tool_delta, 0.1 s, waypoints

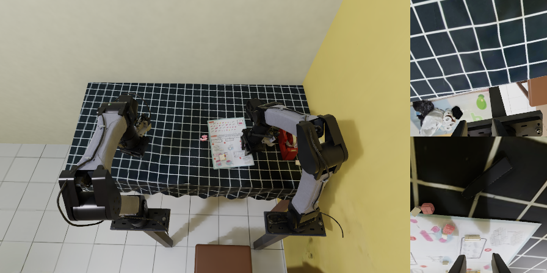R 163 846 449, -22 97 -9, 27 -3 -96, 26. L -251 742 382, 0 100 -1, 96 0 -28, 25. Camera 879, -1 85 52, 100 1 0

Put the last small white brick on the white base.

R505496507502499501501 L500501500500500499501
